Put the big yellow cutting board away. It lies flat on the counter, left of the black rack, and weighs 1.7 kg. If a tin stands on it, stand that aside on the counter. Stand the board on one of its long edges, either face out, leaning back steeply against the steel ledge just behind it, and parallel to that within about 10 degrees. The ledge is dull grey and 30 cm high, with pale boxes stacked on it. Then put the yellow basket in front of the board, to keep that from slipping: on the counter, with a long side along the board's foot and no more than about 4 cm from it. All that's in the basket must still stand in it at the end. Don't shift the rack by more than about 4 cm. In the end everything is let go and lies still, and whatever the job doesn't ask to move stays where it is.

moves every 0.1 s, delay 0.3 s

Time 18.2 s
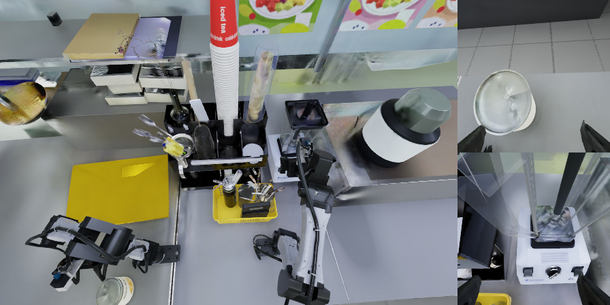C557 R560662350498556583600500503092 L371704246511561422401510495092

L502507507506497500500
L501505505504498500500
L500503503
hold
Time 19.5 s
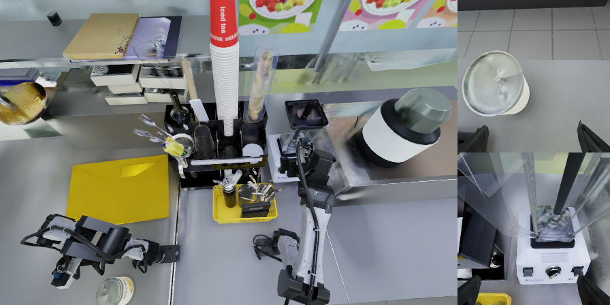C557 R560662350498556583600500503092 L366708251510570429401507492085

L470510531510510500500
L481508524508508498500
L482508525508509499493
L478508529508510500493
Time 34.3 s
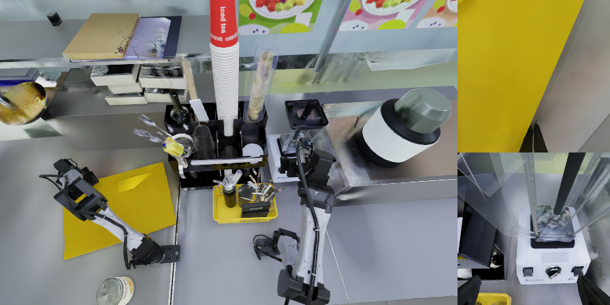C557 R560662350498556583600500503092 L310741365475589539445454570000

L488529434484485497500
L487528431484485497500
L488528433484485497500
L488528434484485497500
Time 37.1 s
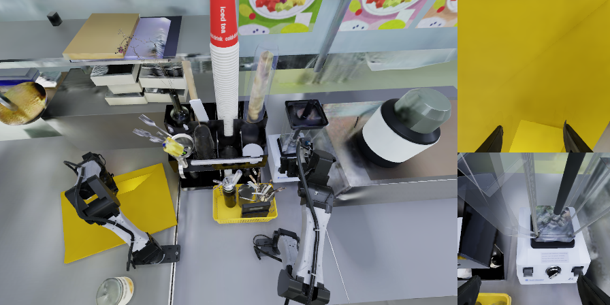C557 R560662350498556583600500503092 L348730341480597488439497579057

L504451484494495521512
L507449480492496522512
L509444478490499525517
L507442481492501527511
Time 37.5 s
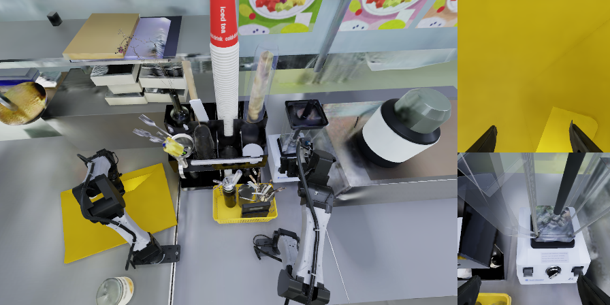C557 R560662350498556583600500503092 L358724334472591470439508579075

L496452488499499524505
L487463495505497520500
L484471497508496515500
L486473497508497512500
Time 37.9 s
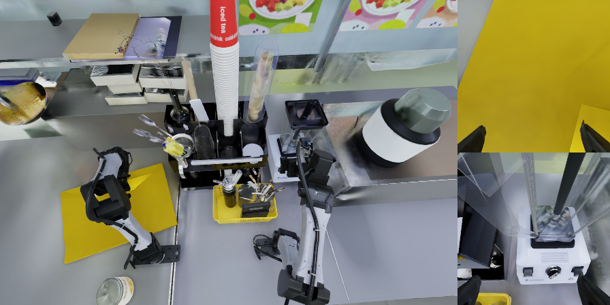C557 R560662350498556583600500503092 L366716328460580456442515580091

L488474498508497510500
L488475498508497509500
L490478499508498508500
L492483500506498506500
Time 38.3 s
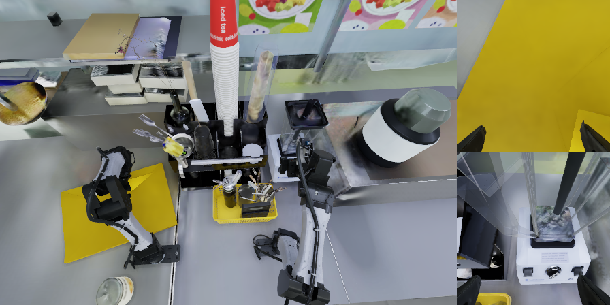C557 R560662350498556583600500503092 L365713327454577455440511580091

L494490500504498503500
L496496501
L498498502
L499498503
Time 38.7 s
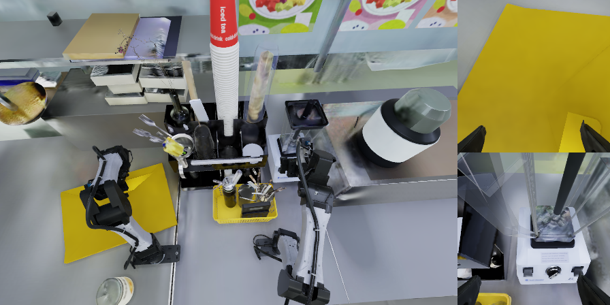C557 R560662350498556583600500503092 L363708327450576459439503579091

L499499502
hold
hold
hold
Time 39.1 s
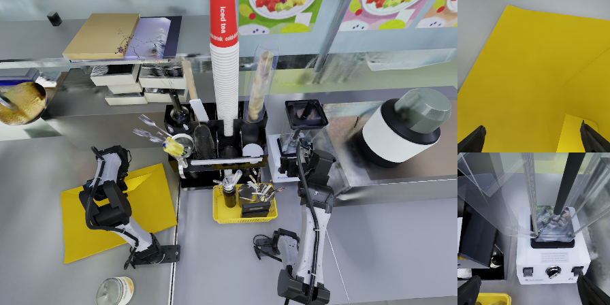C557 R560662350498556583600500503092 L362708327450576459439502579091

hold
L509507512503502496500
L517514523506503493500
L525521531508505490500
L531526535508506487500
L535529535507506485500
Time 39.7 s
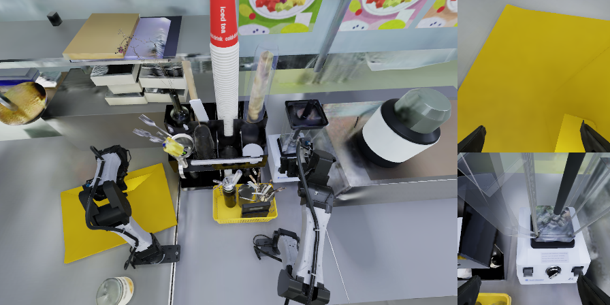C557 R560662350498556583600500503092 L363708329451578462438500579091

L536530534506506484500
L538530533505507484500
L540529532505507484500
L541528531504507484500
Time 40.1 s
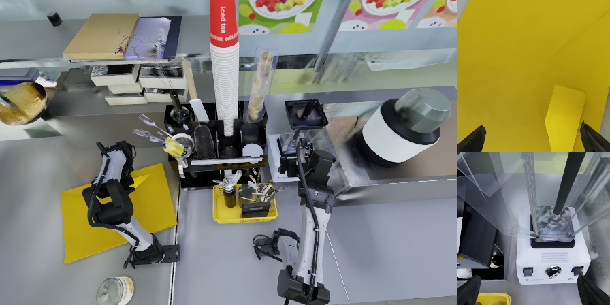C557 R560662350498556583600500503092 L369712338456585473442496581091

L543527530504507484500
L544527530504508484500
L545526529504508483500
L546525527504508483500
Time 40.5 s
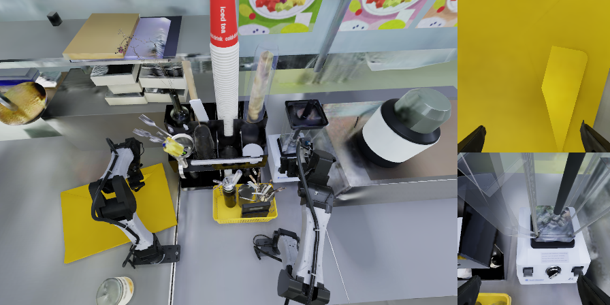C557 R560662350498556583600500503092 L379718348466592482447496584091

L547524526503508483500
L549524524503509483500
L550523523503509483500
L551522521502509483500
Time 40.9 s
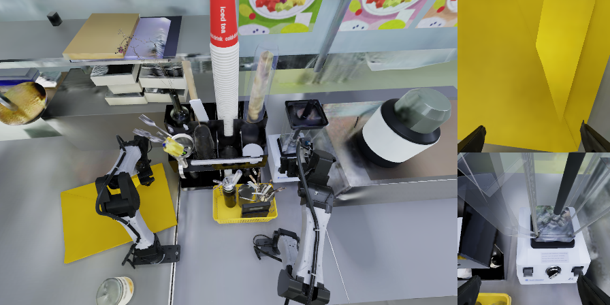C557 R560662350498556583600500503092 L392723358479597493453496588091

L550521520502509483500
L538519513500507487500
L532523508499506489500
L527527506499506491500
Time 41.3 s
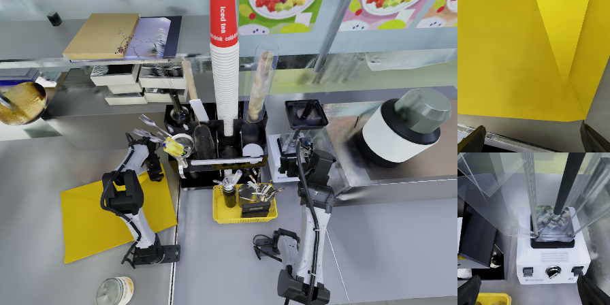C557 R560662350498556583600500503092 L403727365490600500458496591091

L526530504498506491500
L525529497496506492500
L520530491494505494500
L516530488493504495500
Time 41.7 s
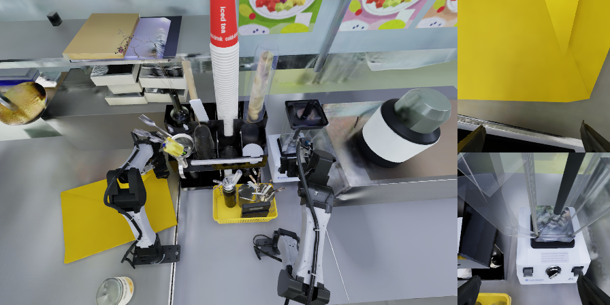C557 R560662350498556583600500503092 L410729371498600506461494592091

L513530488493503496500
L512530487493503496500
L511529487493503496500
L511529486493503497500
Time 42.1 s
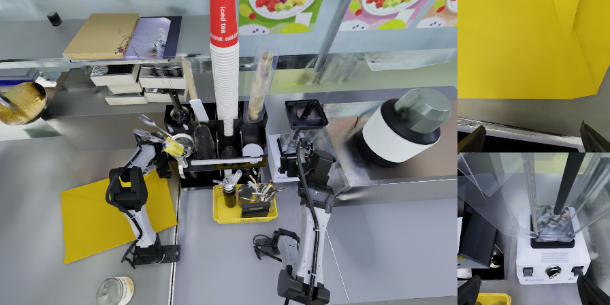C557 R560662350498556583600500503092 L412733372501600507463494593091

L510528487493503497500
L510525486493503497500
L510523487493503497500
L510521487493503497500
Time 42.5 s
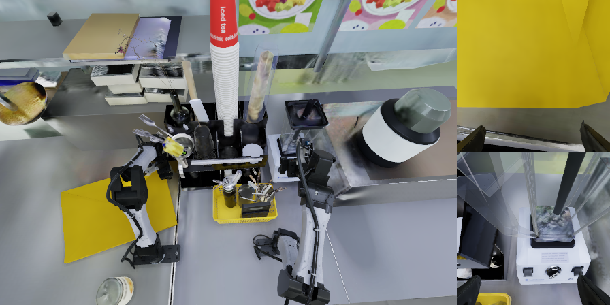C557 R560662350498556583600500503092 L413736372501600507463494593091

L510520487493503497500
L510520488494503497500
L510519488494503497500
L509516490494502497500
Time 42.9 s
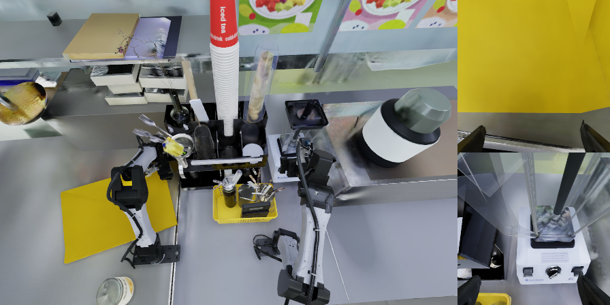C557 R560662350498556583600500503092 L413737372501600507463494593091

L507509494497502498500
L505503497
L504502497
L503502497
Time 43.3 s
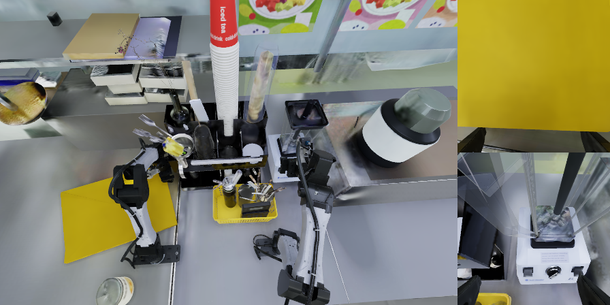C557 R560662350498556583600500503092 L414741369503600502464499593091

L503502497
L504502497
L503502497
L503501497
L503502497
L503501497
L503501497
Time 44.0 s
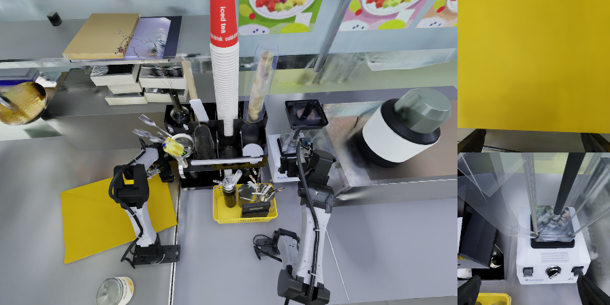C557 R560662350498556583600500503092 L414742369503600502465499594091

L503501498
L502501499
hold
hold
hold
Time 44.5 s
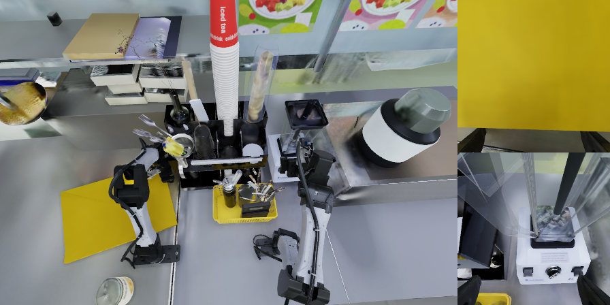C557 R560662350498556583600500503092 L415742369503600502465499594091

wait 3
L491502494498499501500
L481503488496498503500
L471504485494497505500
L463504482493495508500
L450504479491492510500
L439505478491489513500
L441505481492490514500
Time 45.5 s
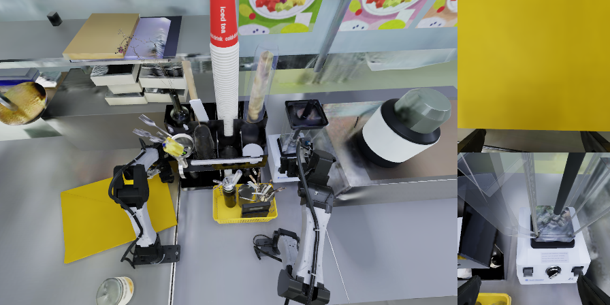C557 R560662350498556583600500503092 L414741368504600501467500595091

L432506481491487516500
L421506479491485518500
L426506481491486518500
L434507482491487518500
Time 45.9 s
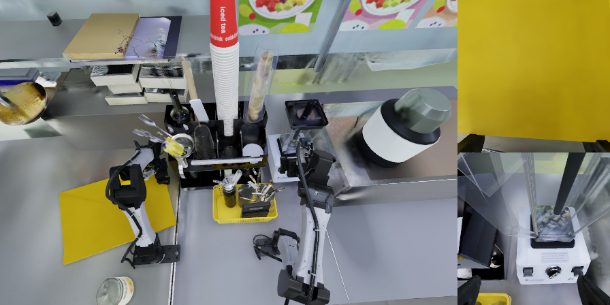C557 R560662350498556583600500503092 L410741366506600499466503594091

L432507480491487518500
L425507478490485518500
L428507478491486518500
L431507477490486519500
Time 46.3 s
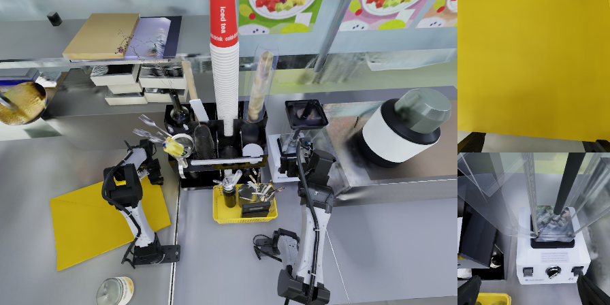C557 R560662350498556583600500503092 L401741365504600497461505592091

L429507475489486519500
L422507473489485518500
L427507474490486518500
L434507473490487518500
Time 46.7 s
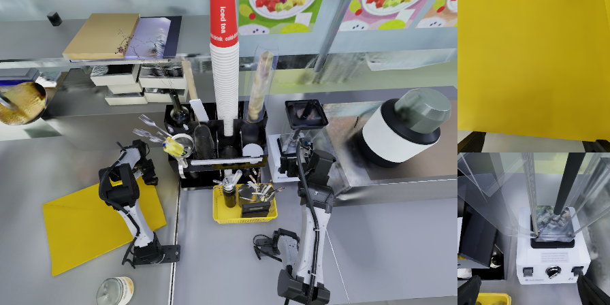C557 R560662350498556583600500503092 L392741365502600496456505589091

L433507470489486517500
L426507468489485515500
L430507469489486515500
L433507467489486515500
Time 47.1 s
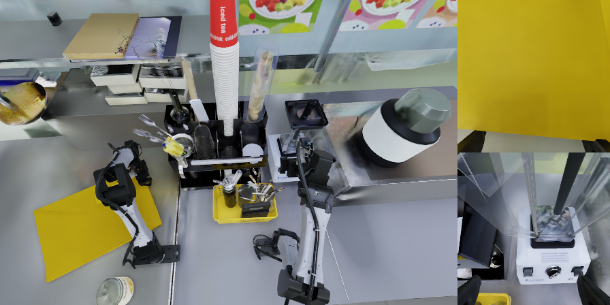C557 R560662350498556583600500503092 L383741364500600495450504587091

L432507464489486515500
L427507462489485514500
L433507463489486513500
L439507464488487514500
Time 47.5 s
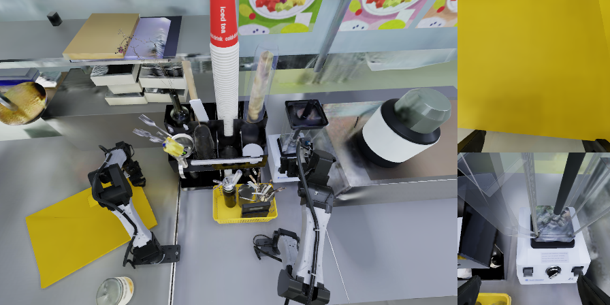C557 R560662350498556583600500503092 L374741362500600495445504583091

L438507461488486513500
L432507458488485512500
L435507459488486512500
L437507458488486513500
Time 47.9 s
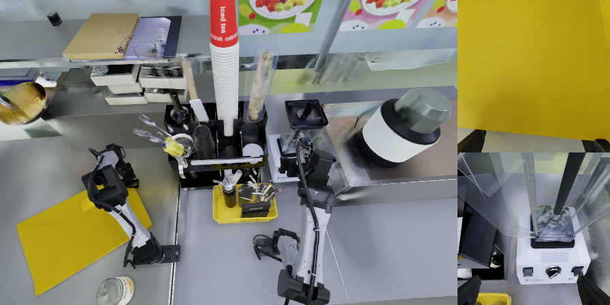C557 R560662350498556583600500503092 L366741360500600495440504580091

L437507455487486513500
L432507452487485512500
L437507454487486512500
L443508455487487512500
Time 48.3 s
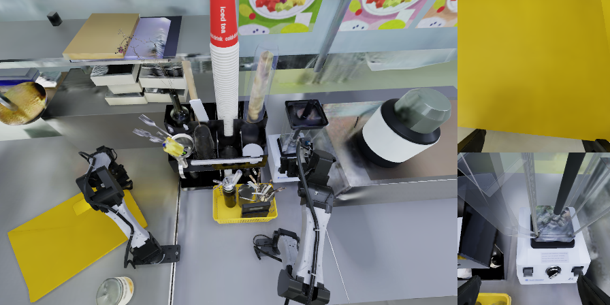C557 R560662350498556583600500503092 L358741357500600495436504577091

L500500500500500500500
L500500500500500500500
hold
L497501497
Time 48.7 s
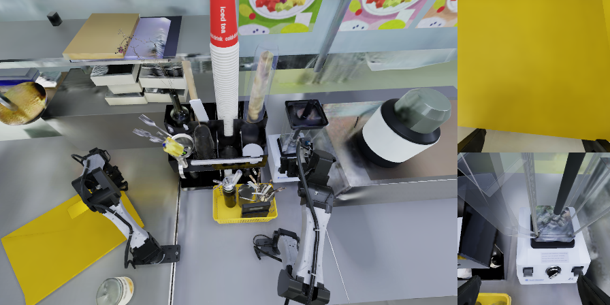C557 R560662350498556583600500503092 L352741356501600496433504574091

L497501497
L498500498
L499500499500500500500
L500500500
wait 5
L497502495499502503500
L494503491499504506500
L486503485497503507500
L478502479494500507500
L467502471491496508500
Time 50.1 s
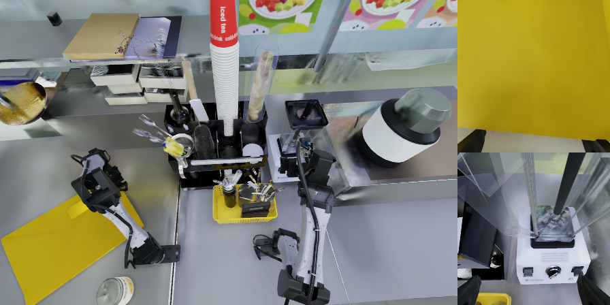C557 R560662350498556583600500503092 L352741356500600497433502575091

L458502465489493508500
L458502465489492508500
L448503460489489509500
L437505453488486511500
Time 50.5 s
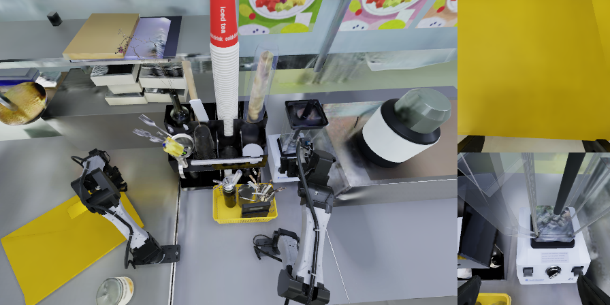C557 R560662350498556583600500503092 L351741355499600498437501577091

L440505455488486512500
L435506449487485512500
L500500500500500500500
L500500500500500500500
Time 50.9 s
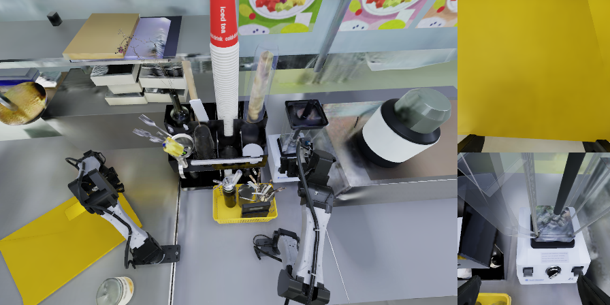C557 R560662350498556583600500503092 L348741354502600499436502577091

L502500498
L498500496
L497500496
L497500496
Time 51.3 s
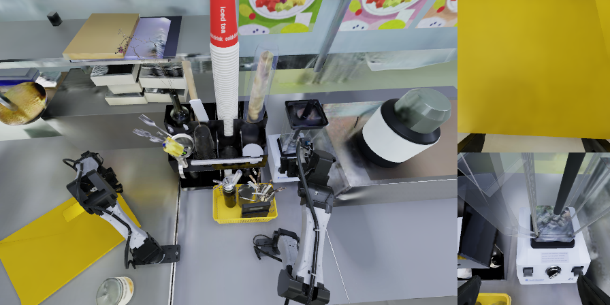C557 R560662350498556583600500503092 L347741354503600499436502577091

L498500497
L499500499500500500500
L500500500
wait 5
L496499496498498504500
L492498493496497507500
L485498486494495509500
L478497481492494509500
L467498472490492509500
L457498465489491510500
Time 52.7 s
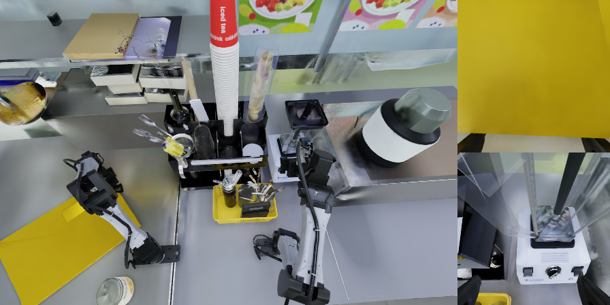C557 R560662350498556583600500503092 L347741354501600499436501576091

L445499461490488510500
L435501457490486511500
L438501458490487512500
L449501460489489512500
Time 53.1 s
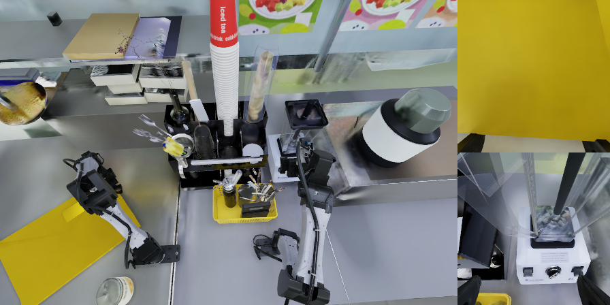C557 R560662350498556583600500503092 L345741352502600497435504576091

L450502458488489511500
L445503455488488510500
L434503448488485511500
L440503449488486511500
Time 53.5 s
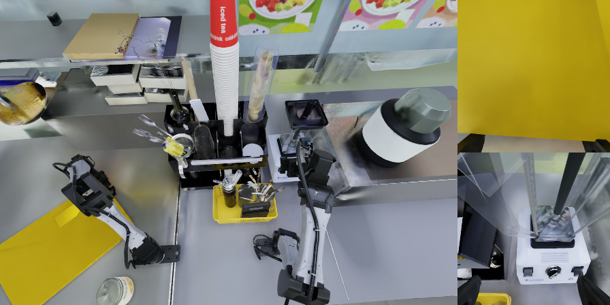C557 R560662350498556583600500503092 L338741349501600497431503572091

L439503444487486511500
L443502442486487511500
L442501440486487511500
L451501444487488510500
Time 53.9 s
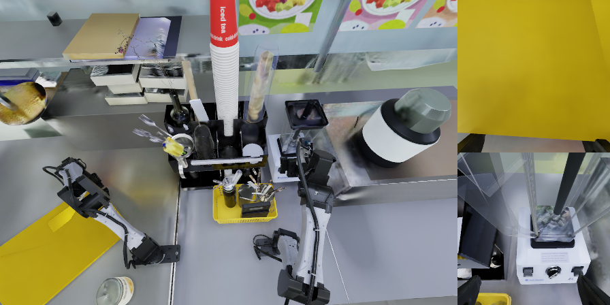C557 R560662350498556583600500503092 L329741346501600496427503568091

L452500441487489510500
L452499438487490510500
L451498434488490510500
L457498439487491509500
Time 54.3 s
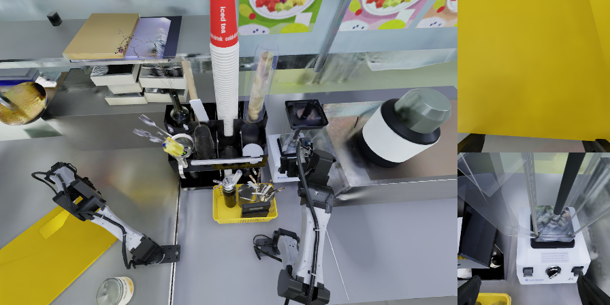C557 R560662350498556583600500503092 L321741340500600495423503564091

L456497436487491509500
L457497435487492509500
L457497432488492509500
L462497439488493509500
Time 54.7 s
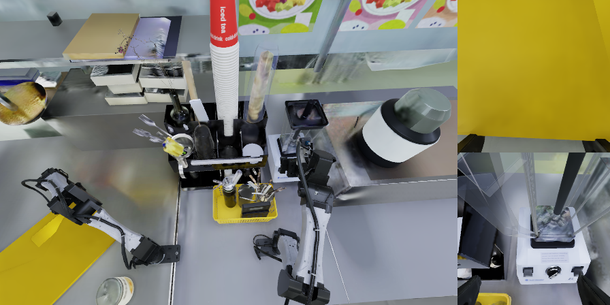C557 R560662350498556583600500503092 L314741333499600495421502561091

L461497436488494509500
L461497433487494509500
L460497430488495509500
L463497436487495509500
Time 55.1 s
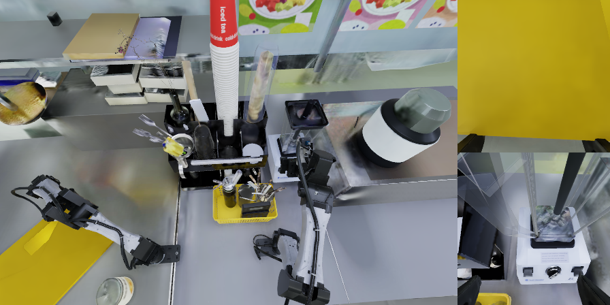C557 R560662350498556583600500503092 L310741325499600495419502559091

L463497434487496509500
L463497433487496508500
L463497430487496508500
L466496436487497508500
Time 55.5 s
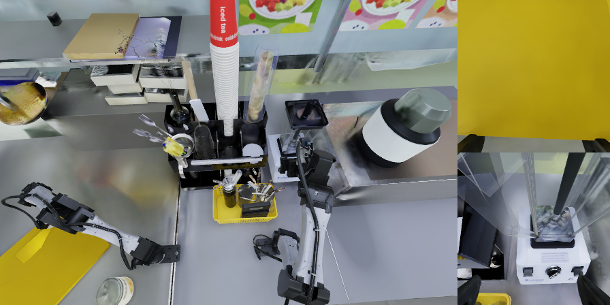C557 R560662350498556583600500503092 L305741317499600495418502557091

L466497433487497508500
L465497430487497508500
L464497427487497508500
L468497433486498507500
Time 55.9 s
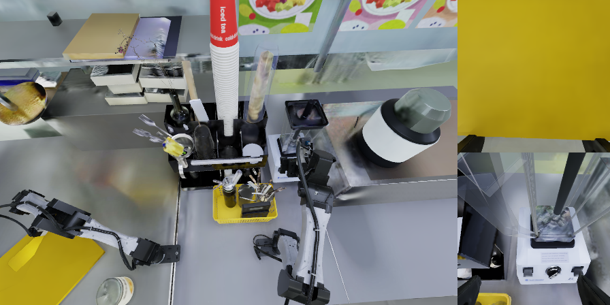C557 R560662350498556583600500503092 L300741310498600496417501556091

L469497432486498507500
L470496430484498507500
L469496425483498508500
L473496431483498508500
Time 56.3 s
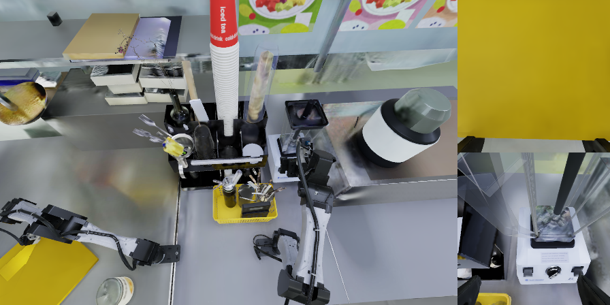C557 R560662350498556583600500503092 L296741303497600497417499555091

L474495431482498508500
L474494433481498509500
L474493437481497509500
L475492438481497509500
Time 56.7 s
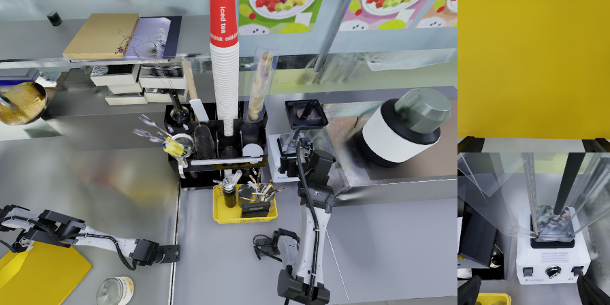C557 R560662350498556583600500503092 L292741295495600495417499556091

L485488454486499507500
L495485470491501505500
L504482483494502503500
L512464481493501508500
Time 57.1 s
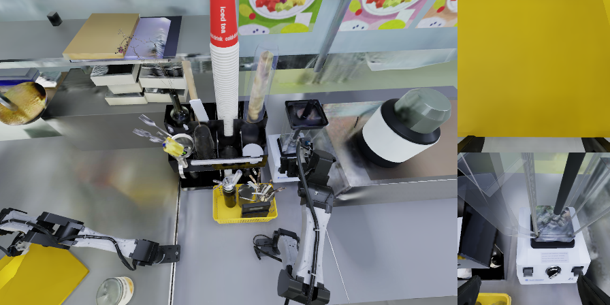C557 R560662350498556583600500503092 L290741292493599492417499556091

L516446482492501514500
L511441469493500516500
L496439458495500519500
L490446450497500518500
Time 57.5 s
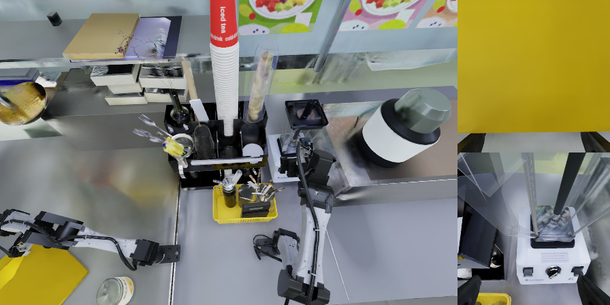C557 R560662350498556583600500503092 L295741290493599490419500558091

L494455442497499516495
L498459443497499515495
L500457448497500515500
L502455451497501516500
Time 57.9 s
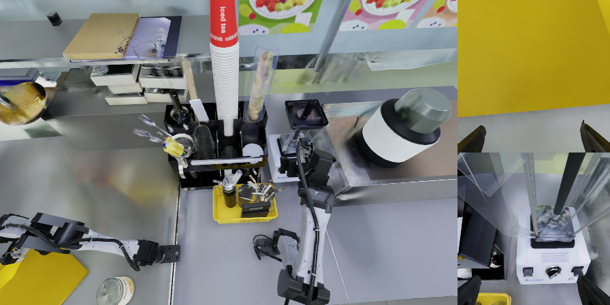C557 R560662350498556583600500503092 L299731281482598490420492559090

L504455450496501517500
L507456451496501517500
L510458451495501517494
L513459452494501516494
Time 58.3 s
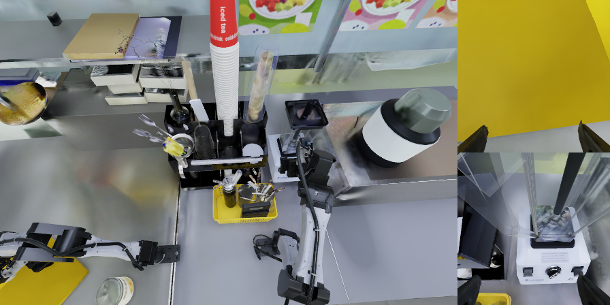C557 R560662350498556583600500503092 L302726267474596491421484559087

L515461454493502516500
L517462455491502516500
L520463456490501516500
L520464459490501515500
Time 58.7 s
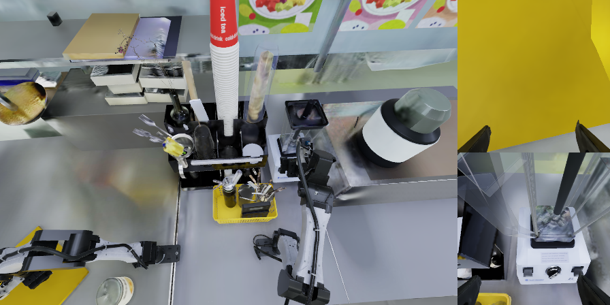C557 R560662350498556583600500503092 L307721254464593490423476559081

L512467467492501512500
L510469472491501511494
L509471474491500511494
L511471475491499511500
